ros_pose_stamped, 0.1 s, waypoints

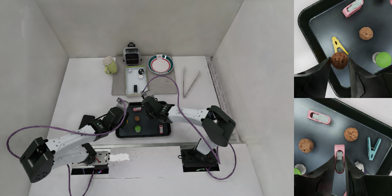R 253 -34 74, 59 29 -75, 44 -90 1, 17. L 212 124 83, 67 -34 -66, -47 -89 -1, 30. Camera -160 4 969, 50 -2 -87, -3 -100 1
right_pose: {position: {x: 0.2528, y: -0.0336, z: 0.0745}, orientation: {x: -0.912, y: -0.213, z: -0.343, w: 0.077}}
right_gripper: {position: 0.0169}
left_pose: {position: {x: 0.2119, y: 0.1243, z: 0.0830}, orientation: {x: 0.884, y: -0.220, z: 0.401, w: 0.095}}
left_gripper: {position: 0.0304}

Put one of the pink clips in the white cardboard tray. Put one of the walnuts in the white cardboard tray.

right_pose: {position: {x: 0.2666, y: -0.0280, z: 0.0891}, orientation: {x: -0.897, y: -0.262, z: -0.341, w: 0.099}}
right_gripper: {position: 0.0000}
left_pose: {position: {x: 0.2687, y: 0.1114, z: 0.0946}, orientation: {x: 0.868, y: -0.272, z: 0.399, w: 0.119}}
left_gripper: {position: 0.0136}
